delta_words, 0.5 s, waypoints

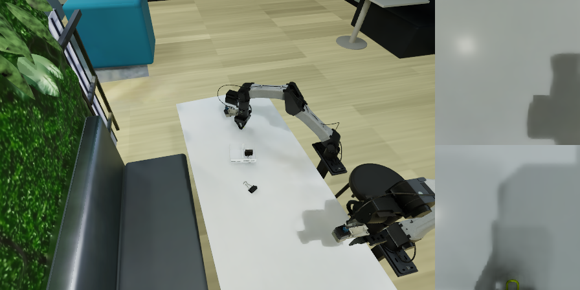R 133 966 1018, 1 100 0, 46 -1 89, 33. L 413 775 292, -29 95 -9, -28 0 96, 26. Camera 979, -1 74 67, 100 1 0

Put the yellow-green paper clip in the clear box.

R right 3 down 7 near 2 tipright 1 close 11 L right 0 tipaway 0 open 1
